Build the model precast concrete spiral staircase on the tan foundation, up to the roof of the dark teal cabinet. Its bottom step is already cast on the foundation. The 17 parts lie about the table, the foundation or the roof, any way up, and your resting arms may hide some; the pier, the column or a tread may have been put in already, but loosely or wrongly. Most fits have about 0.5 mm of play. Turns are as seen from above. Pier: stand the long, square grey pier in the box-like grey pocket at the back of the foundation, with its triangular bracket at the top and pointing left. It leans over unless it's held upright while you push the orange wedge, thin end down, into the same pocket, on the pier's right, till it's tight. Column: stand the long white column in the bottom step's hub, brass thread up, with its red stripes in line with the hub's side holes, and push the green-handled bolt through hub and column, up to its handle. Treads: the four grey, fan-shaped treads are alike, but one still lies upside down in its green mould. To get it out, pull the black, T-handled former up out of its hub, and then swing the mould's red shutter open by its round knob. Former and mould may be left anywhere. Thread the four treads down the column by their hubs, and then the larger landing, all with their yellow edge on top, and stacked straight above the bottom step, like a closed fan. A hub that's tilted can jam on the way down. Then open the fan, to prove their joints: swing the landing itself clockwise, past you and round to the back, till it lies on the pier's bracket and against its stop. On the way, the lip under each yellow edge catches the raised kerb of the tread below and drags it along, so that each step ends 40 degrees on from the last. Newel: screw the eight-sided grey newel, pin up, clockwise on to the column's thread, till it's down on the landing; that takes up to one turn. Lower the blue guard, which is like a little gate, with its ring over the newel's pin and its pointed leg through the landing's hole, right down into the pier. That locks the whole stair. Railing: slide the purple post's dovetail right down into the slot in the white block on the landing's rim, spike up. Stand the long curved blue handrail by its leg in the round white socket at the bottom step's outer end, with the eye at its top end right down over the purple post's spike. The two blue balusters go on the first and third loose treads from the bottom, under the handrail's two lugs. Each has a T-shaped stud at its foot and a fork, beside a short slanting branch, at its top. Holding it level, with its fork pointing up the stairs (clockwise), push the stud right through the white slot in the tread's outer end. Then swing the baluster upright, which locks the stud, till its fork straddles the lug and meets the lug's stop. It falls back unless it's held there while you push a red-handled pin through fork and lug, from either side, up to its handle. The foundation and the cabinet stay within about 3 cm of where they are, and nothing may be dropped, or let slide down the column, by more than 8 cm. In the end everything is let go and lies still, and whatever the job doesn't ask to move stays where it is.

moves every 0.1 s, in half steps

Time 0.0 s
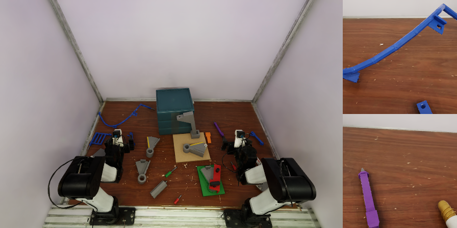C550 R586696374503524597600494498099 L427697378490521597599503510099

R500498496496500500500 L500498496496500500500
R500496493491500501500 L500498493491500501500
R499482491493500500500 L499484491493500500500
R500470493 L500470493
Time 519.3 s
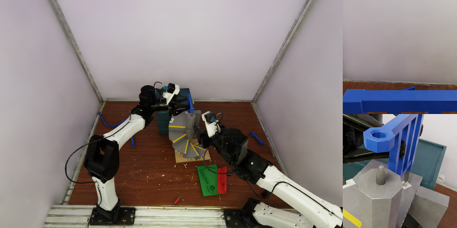C550 R529640357458523588588488545056 L521634381600497509509498400050

L500506504
L502506503
L502504503
L502504503
L502504503
L501504502
L501504502
L501504502
L501504502
hold
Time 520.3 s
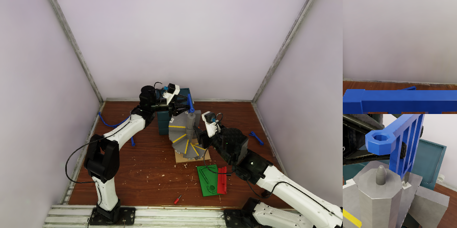C550 R529640357458523588588488545056 L521635381600497509509498400050

hold
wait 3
L500504500
L500510500
L500514500
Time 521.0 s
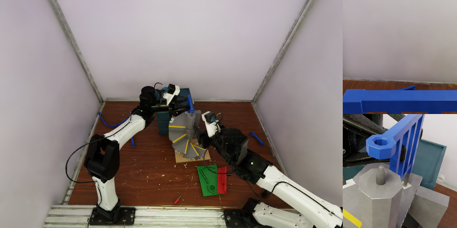C550 R529640357458523588588488545056 L521636381600498509509497400050

L500516500
L499510503
L499510503
L500512500
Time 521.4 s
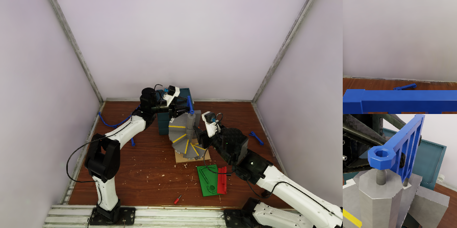C550 R529640357458523588588488545056 L521638381600498509509497400050

L500512500
L500512500
L500512500
L500508500
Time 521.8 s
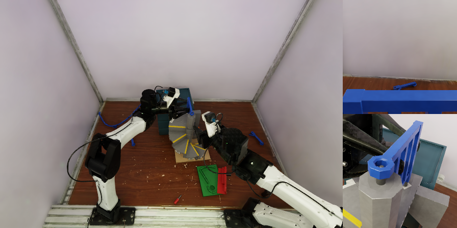C550 R529640357458523588588488545056 L521640381600498509509497400050

L500512500
L500516500
L500514500
L500518500
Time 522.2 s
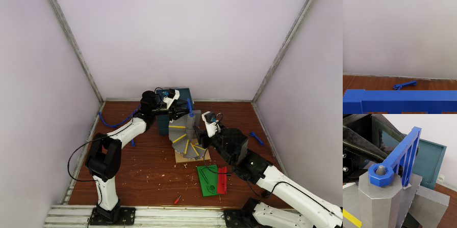C550 R529640357458523588588488545056 L521643381600498510510497401050

L500516500
L500510500
L500514500
L501522502
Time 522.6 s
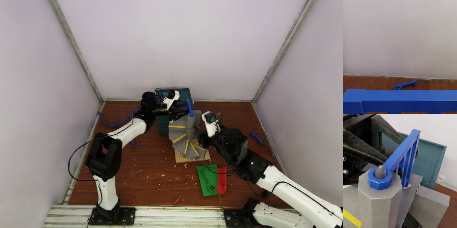C550 R529640357458523588588488545056 L521643381599497510510498400050

L501524502
L501524502
L501524502
L501524502
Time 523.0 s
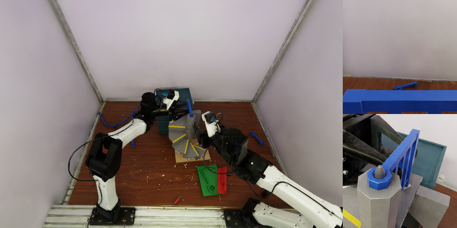C550 R529640357458523588588488545056 L521643381599496510510498401050

L502524503
L502524503
L502524503
L500500500500500500490
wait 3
L500500500500500500514
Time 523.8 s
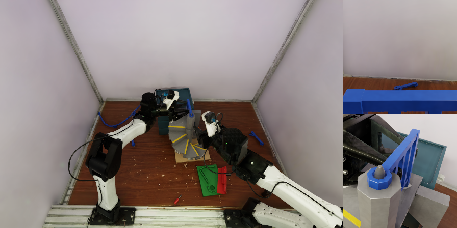C550 R529640357458523588588488545056 L521643381599496510510498401050

L500500500500500500507
L500500500500500500506
L499496498
L498488497
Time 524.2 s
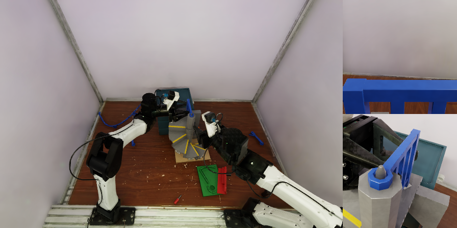C550 R529640357458523588588488545056 L521645382599496510510497401057

L498488497
L498488497
L498488497
L498488497
L498488497
L498488497
L498488497
L498490497
L499490498
L499490498
L499490498
L499490498
L499492498
L500496500
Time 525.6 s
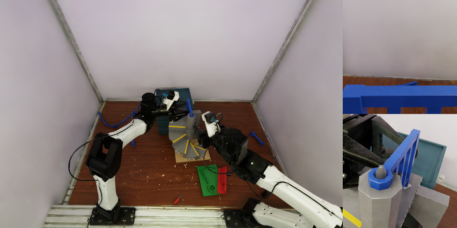C550 R529640357458523588588488545056 L521644381599496510510498401057

hold
hold
hold
R518524498485500495483 L478500499
R535548495472500489483 L456500497500502500500
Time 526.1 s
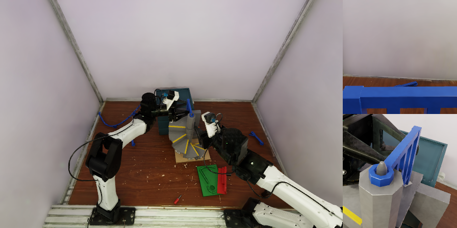C550 R530642356458526587588488546044 L520643381599496510510498400057

R557560500459500487491 L438494494497502502500
R571556505455504488500 L427490496495502503500
R572544514452504490500 L436470495492502502500
R565546519449502489500 L451458493490502504500
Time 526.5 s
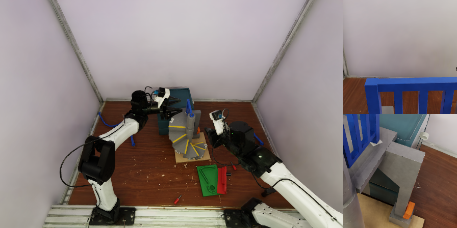C550 R542649359465545582590491543040 L510638381599495510510500401057

R538542512460498492500 L472474493489504505500
R534548514459498490500 L482474497492502502500
R539548518460498489500 L485476502496500500500
R535532523469500491500 L486484504
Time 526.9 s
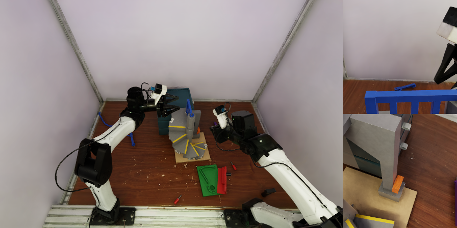C550 R550656364471562572591495541040 L508633380599495509509499400057

R542536530468502489500 L487488506
R540540531463502490500 L489494505
R534532533469500491500 L491498505
R541542536466502490500 L491500505
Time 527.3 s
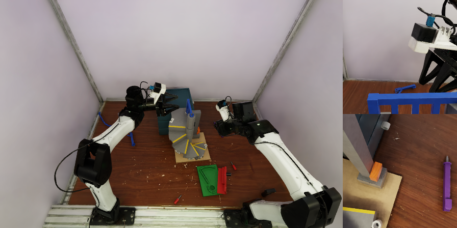C550 R557661370477574563592497538040 L507631380599495510510499400057

R542548533463502490500 L493500504
R538542535466502490500 L497502502
R541550536463504490500
R542556533461502491500
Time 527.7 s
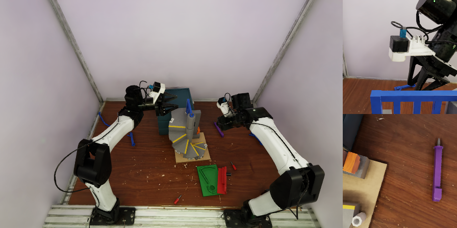C550 R563667377483585550593498535040 L506632380599496510510497401057

R540554534464504491500
R542562533464504491500
R542566530463504490500
R543564532463504490500
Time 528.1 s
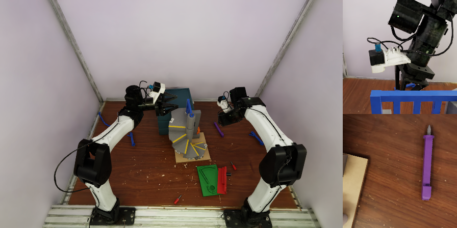C550 R569676385487592537594500533040 L506632380599496510510497401057

R535550519471502492500
R531546509474502492500
R529540506477502493500
R529538513480502494500
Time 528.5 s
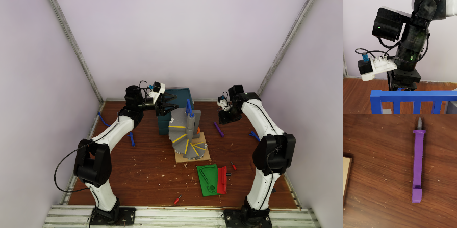C550 R572681390490595529595500531040 L506632380599496510510497401057

R530542510480502494500
R525540503481502495500
R520528497485502495500
R518522498488502496500
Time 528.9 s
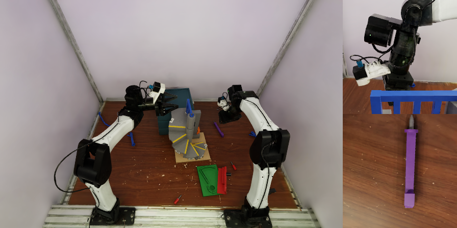C550 R574685392492597524595500530040 L506632380599496510510497401057

R517522501488502496500
R518524506489502497500
R519528505489502497500
R520530502488502496500
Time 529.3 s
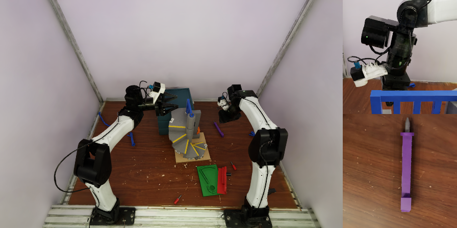C550 R575687394493597524596500530040 L506632380599496510510497401057

R517524501489502497500
R513520499489500497500
R513516494489500497500
R514516492490500499500
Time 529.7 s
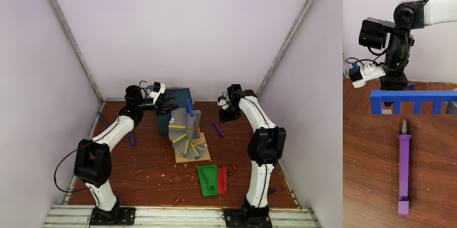C550 R575687395493597523596500529040 L506632380599496510510497401057

R513516490492500498500
R513518490490500499500
R509516492492500498500
R506514494492500498500
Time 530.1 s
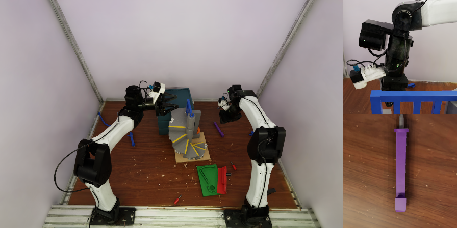C550 R577689394493598520596501529040 L506632380599496510510497401057

R502504496
hold
R500494500
R500496500
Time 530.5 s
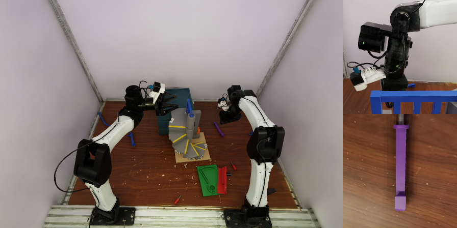C550 R577690394494598518596501529040 L506632380599496510510497401057

R499496503
R499496503
R498496501
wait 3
R498522513507500500500
R496546528513500502500
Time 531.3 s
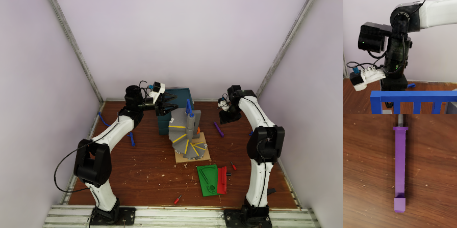C550 R577692394494598519596500529040 L506632380599496510510497401057

R496572528510500501500
R494576529510500501500
R494564529511500503500
R494568525508500502500
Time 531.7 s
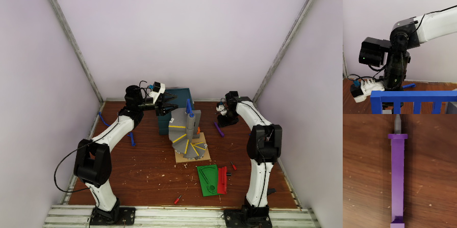C550 R577701396494598521596500529040 L506632380599496510510497401057

R493568519504500502500
R491566515
R492552510
R493546507498500501500
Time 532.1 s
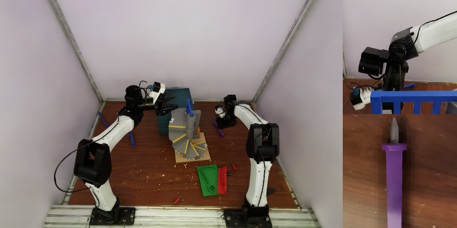C550 R577708398494597522596499529040 L506632380599496510510497401057

R494542506
R493544504
R494544501
R493542497494500501500
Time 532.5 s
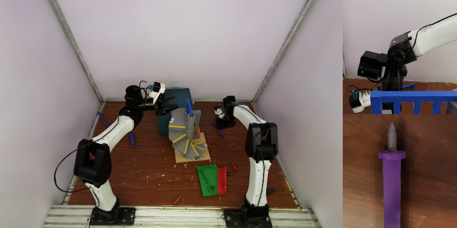C550 R577711399494597522596499529040 L506632380599496510510497401057

R494542494494500501500
R494542494494500501500
R492536495
R492532495
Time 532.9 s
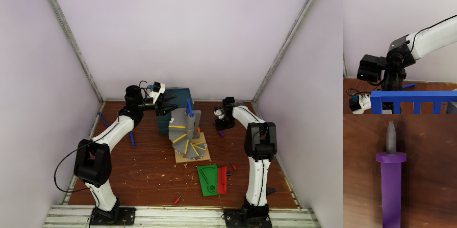C550 R577714399494598521596499529040 L506632380599496510510497401057

R493528493
R493528493
R493526493
R493526493
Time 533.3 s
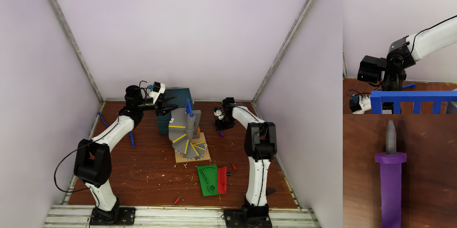C550 R577715399494598521596500529040 L506631380599496510510497401057

R494522494
R493514497
R493504500
R496498500
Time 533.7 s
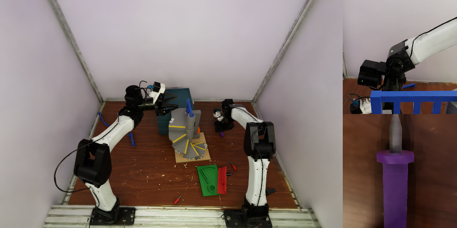C550 R577717398494598520596500530040 L506631380599496510510497401057

hold
hold
hold
R500498500500500500461
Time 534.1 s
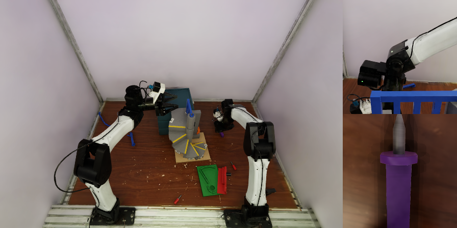C550 R576718398494598520595500530028 L506631380599496510510497401057

R500498500500500500461
R500498500500500500484
R500498500500500500490
R500498500500500500490
R500498500500500500490
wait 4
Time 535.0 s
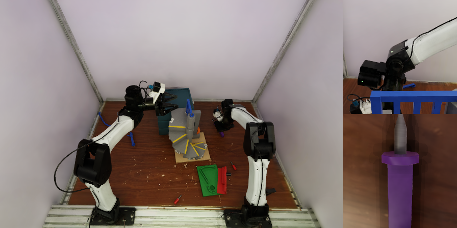C550 R576718398494598520595500530011 L506631380599496510510497401057

R501476494 L494494513492496502476
R504454491497498499490 L489490523484492505476
R507428481505492497490 L483486529482490504487
R510400478515486493490 L480492533477488505500
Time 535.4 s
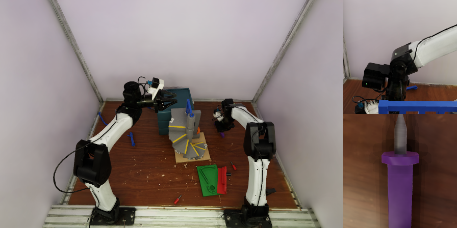C550 R576715396494598517595501530011 L505627382599496512512496401033

R512402481519484493490 L486506527477490505500
R511400472522480494490 L489508528477490505500
R509410464521478492490 L491510527478490506500
R507416451519474493490 L487506529478490506500
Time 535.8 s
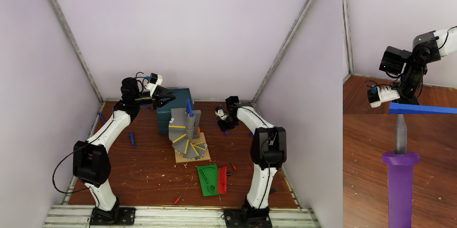C550 R577702390493597524593497538011 L503624384599498516516490402033

R505428466517478494490 L491512527480492505500
R500422469518478498490 L489516528480490505500
R490424464515476502490 L490518530477490505500
R483422449513474506490 L488514533475488506500
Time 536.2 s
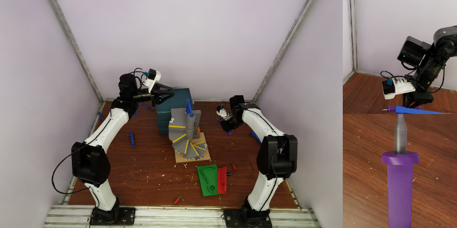C550 R576692385491595530589494546011 L501620386598500520519487403033

R484430456510478505490 L491514531478490506500
R478428457511478507490 L491516531476490507500
R472430454511478510490 L490520534475488508500
R467426445510476513490 L490520537473486510500
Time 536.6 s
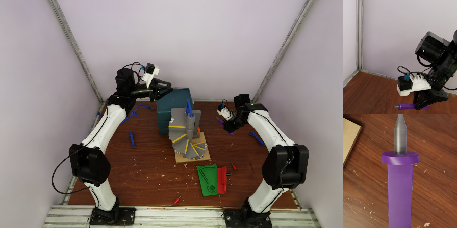C550 R573682379484593533585495553011 L499615387597502524524483404033

R469434453509480511490 L490524534475488508500
R463432455508480514490 L491524531476488507500
R457432456508478516490 L492524529477488509500
R452422452510478520490 L490520530477488509500
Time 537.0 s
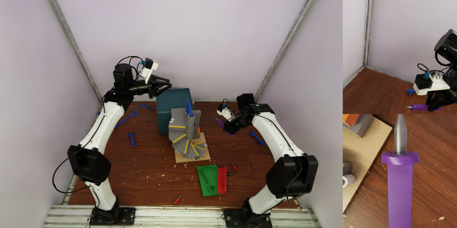C550 R568675372475591533581500559011 L498611389595505529530479407033

R459426464512480516490 L492524529479490508500
R454416467516482518490 L492524526480490510500
R448414469515482521490 L494528525480490510500
R441408466515480524490 L495524522480488510500
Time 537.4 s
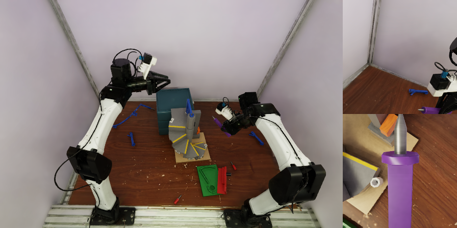C550 R562666367465587534576505565011 L497607389594508533534476409033

R453420473514484522490 L496528521482490509500
R450420472515486524490 L497526518482490509500
R443420469514486527490 L499524517483490510500
R433410468516484530490 L499522514481490512500
